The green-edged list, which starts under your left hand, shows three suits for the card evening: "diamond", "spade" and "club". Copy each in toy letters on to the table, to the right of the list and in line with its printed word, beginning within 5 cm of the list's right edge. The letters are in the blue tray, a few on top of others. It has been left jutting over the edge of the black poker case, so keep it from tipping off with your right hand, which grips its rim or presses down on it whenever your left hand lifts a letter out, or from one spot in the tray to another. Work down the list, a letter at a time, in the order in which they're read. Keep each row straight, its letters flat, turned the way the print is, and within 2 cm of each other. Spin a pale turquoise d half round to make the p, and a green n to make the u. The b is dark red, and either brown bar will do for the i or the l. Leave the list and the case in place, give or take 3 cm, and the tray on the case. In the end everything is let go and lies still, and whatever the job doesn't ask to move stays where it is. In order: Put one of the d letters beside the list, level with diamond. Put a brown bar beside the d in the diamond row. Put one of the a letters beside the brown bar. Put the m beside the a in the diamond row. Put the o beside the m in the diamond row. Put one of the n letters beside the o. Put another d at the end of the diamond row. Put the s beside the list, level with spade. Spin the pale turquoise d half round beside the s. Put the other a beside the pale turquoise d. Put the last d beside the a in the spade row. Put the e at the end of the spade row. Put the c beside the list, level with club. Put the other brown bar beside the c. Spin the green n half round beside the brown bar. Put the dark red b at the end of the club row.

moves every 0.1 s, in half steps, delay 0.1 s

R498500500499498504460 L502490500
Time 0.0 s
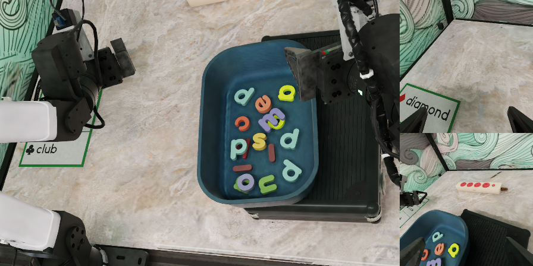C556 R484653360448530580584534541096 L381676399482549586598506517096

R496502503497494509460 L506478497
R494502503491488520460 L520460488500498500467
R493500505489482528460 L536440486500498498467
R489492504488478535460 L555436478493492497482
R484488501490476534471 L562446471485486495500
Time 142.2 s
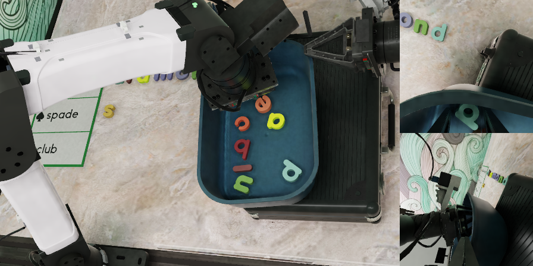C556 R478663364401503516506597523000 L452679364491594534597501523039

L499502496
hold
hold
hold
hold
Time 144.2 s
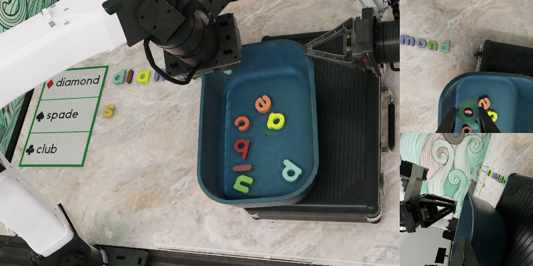C556 R478663364401503516506597523000 L446658365502594533600498500027

L427486513505540503500
L416492517506540501500
L441480522509532494500
L450484525513534492500
L450496527513536492500
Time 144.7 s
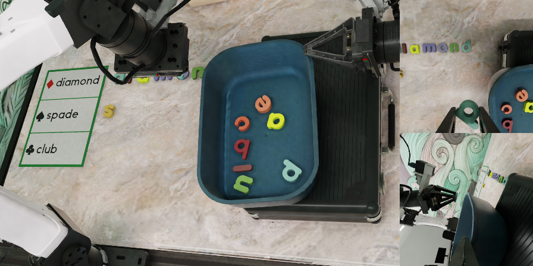C556 R478663364401503516506597523000 L430658367504596529598502481027

L435508525511538494500
L450498527513532494500
L458500528517536491500
L456508530517538491500
L444520530517540491500
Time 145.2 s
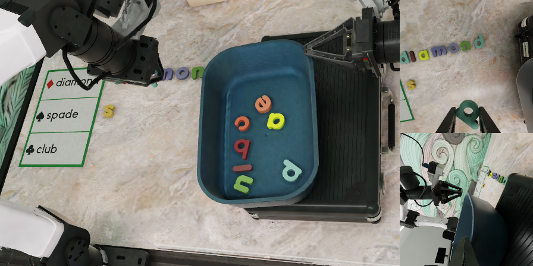C556 R478663364401503516506597523000 L417664368509596525593501464027

L458510530517534493500
L465510530519536493500
L461514533521538492500
L447524534521540492500
L458516530519534495500
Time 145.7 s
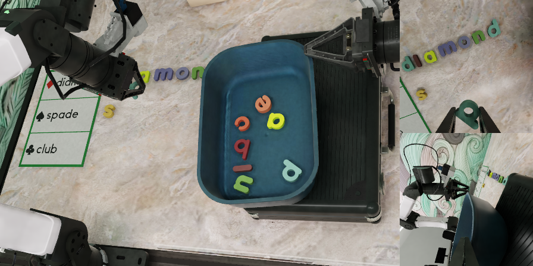C556 R478663364401503516506597523000 L405672370515597521586498449027

L465516532521538494500
L463524535519540495500
L451540533517540495500
L460530527516534497500
L474528527518536497500
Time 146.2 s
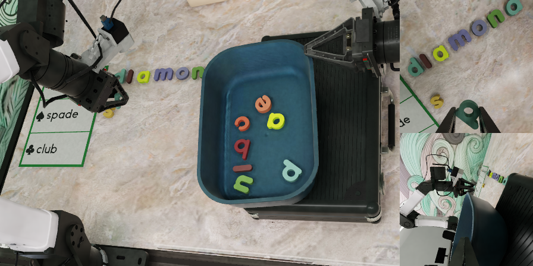C556 R478663364401503516506597523000 L393681372520596519576497435027

L484522527520536497500
L486528525518534497500
L483524521516528497500
L490516522516524497500
L494510521516520497500
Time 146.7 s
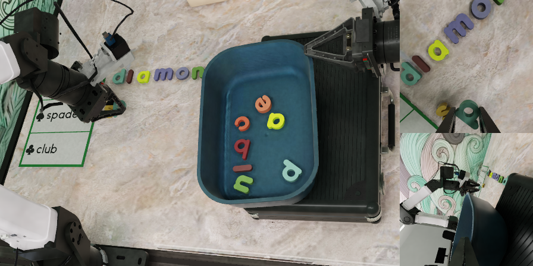C556 R478663364401503516506597523000 L389688373525595517563498422027

L499510518514516498500
L500510514513512496500
L500510514511510496500
L498508514511510496500
L499506516512508498500
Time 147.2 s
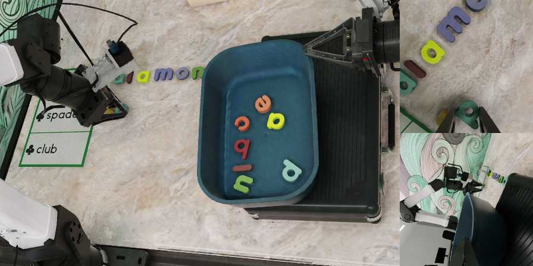C556 R478663364401503516506597523000 L388692374527595516555499417027

L500500514512506498500
L500494512510502496500
L500492512510502496500
L500492512510500496500
L500492512510500496500
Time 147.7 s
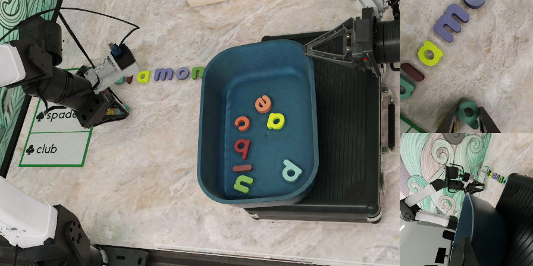C556 R478663364401503516506597523000 L388693374527595516553500415027

L502492510508500497500
L501492508506500499500
L501492506
L501492504
L500494502
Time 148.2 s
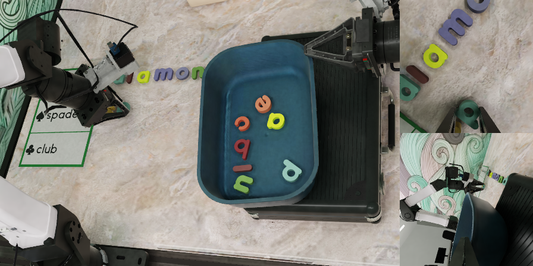C556 R478663364401503516506597523000 L388693375528594519553501415027

L500494500
hold
hold
hold
hold
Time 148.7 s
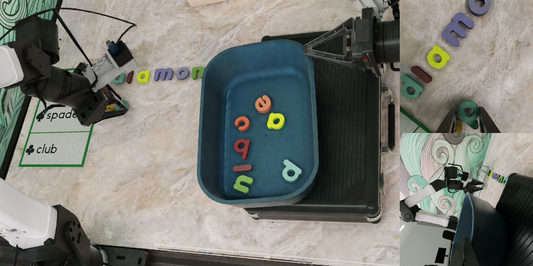C556 R478663364401503516506597523000 L388692376528594520553502415027

L501506496498502500500
L503512495496504499500
L503514493494504499500
L503516493494502499500
L503518493494502499500
L503518493494502499500
L503516493494502499500
L503516495494502499500
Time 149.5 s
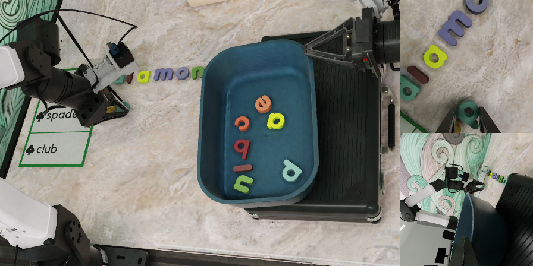C556 R478663364401503516506597523000 L388693375529594519552502415027

L503514495
L501514496
L502510498496502501514
L500504500498500500511
L500500502500500500506
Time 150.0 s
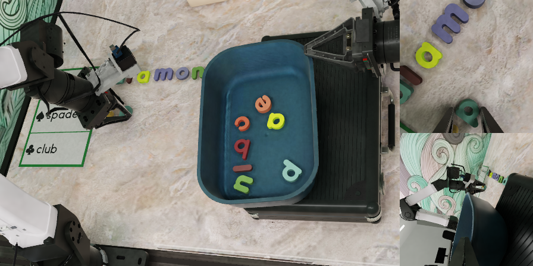C556 R478663364401503516506597523000 L388695374529594517552499414035

hold
L500480510508500501500
L499460516516500501500
L508434513514502502500
L519410507513504502500
L551400487505514503500
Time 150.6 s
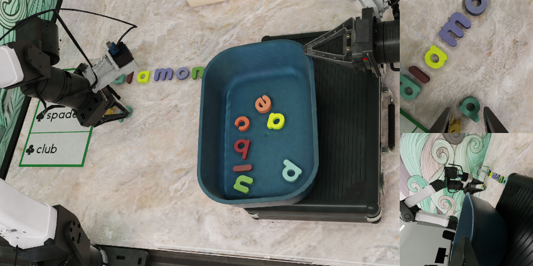C556 R478663364401503516506597523000 L389690375529594520551503414039

L576400471501520504500
L595408451495524507500
L598416442492522510500
L598418442490520512500
L594418445492518512500
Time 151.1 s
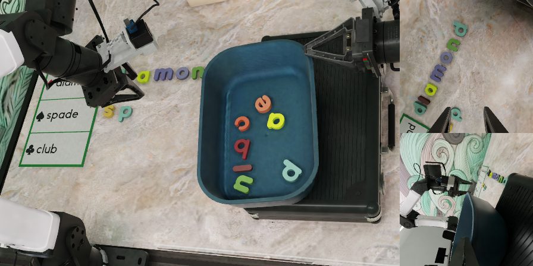C556 R478663364401503516506597523000 L408673370532593516532506405039

L579430452494514511500
L565444456496510513500
L556456460496506513500
L534470474496500511500
L537476477498502511500
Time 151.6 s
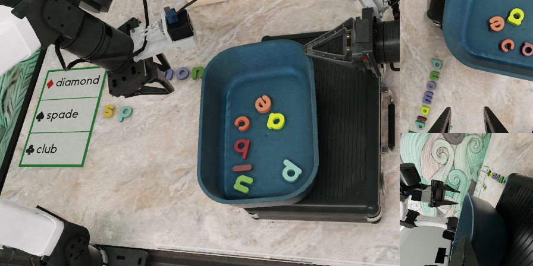C556 R478663364401503516506597523000 L427660361531595509515504401039

L545480478498504511500
L564476473500508510500
L550480481501506508500
L548486484503504508500
L552490481504504510500
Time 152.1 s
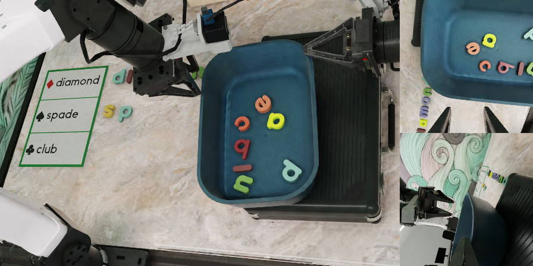C556 R478663364401503516506597523000 L439657356529596504506502400039

L567490476504508510500
L552490483503506508500
L550496485503506508500
L554500485503506508500
L564502483505510507500
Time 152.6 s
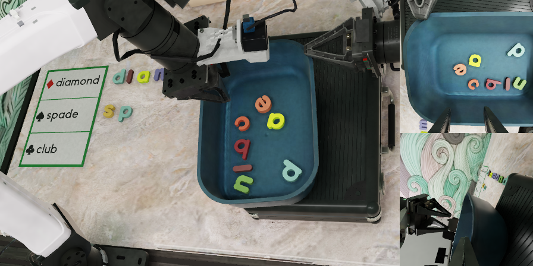C556 R478663364401503516506597523000 L451657350526597500496501400039

L560524482505514507500
L549538488506516509500
L532534497507512507500
L523536506509512505500
L516532511510512500500
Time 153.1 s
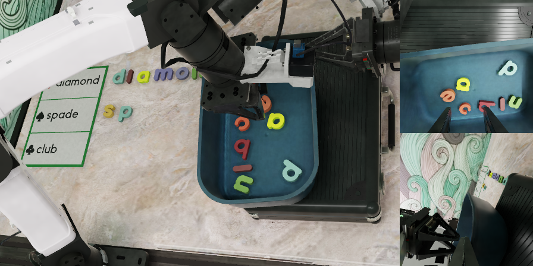C556 R478663364401503516506597523000 L461664345520598495485498401039

L510538512510514500500
L506544509507514505500
L503538508507512505500
L503530508507510503500
L501524506507508503500
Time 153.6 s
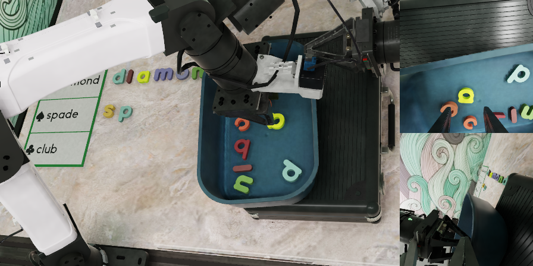C556 R478663364401503516506597523000 L463670345520598495477499403039

L501524506507506503500
L501524506507506503500
L499526504507506503500
L499522504507506503500
L499516504507504503500
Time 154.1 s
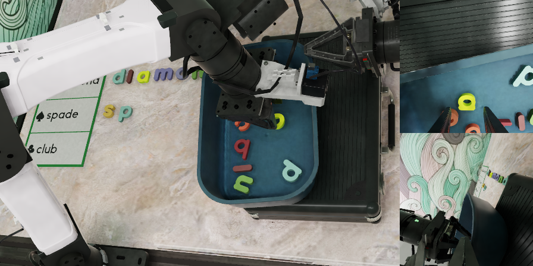C556 R478663364401503516506597523000 L463674345520598495474500403039

L499510504505502503500
L497508505505500503500
L496508503505500503500
L496508503505500503500
L496506503
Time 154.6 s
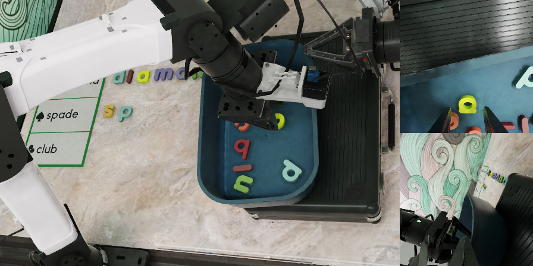C556 R478663364401503516506597523000 L463675346520598495473501404039

L498504502
L498502502
hold
hold
hold
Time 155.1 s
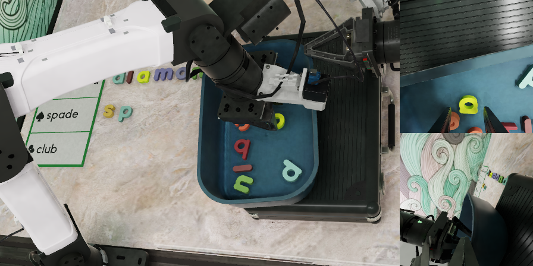C556 R478663364401503516506597523000 L463676346518598497473502404039

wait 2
L500508500498500502500
L502514500497498505500
L500520498
L500516498497500505500
L502508500
L502504502
